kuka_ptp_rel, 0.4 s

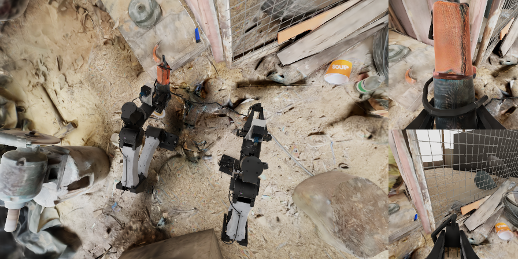R joints 12 42 68 -31 1 0, 252 -179 445, 98 19 -7, 19 -98 0, 21. L joints 10 28 43 -40 18 5, 228 218 265, 91 -15 -39, -15 -99 4, 52. Camera 158 -122 1091, -5 17 -98, 34 -92 -18

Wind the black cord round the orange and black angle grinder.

R: PTP_REL {A1 15.13, A2 11.03, A3 3.59, A4 8.41, A5 0.28, A6 -0.12}
R: GRIP(0.0)
L: PTP_REL {A1 -20.85, A2 -1.98, A3 -0.12, A4 -2.15, A5 -19.41, A6 -7.82}
L: GRIP(10.5)
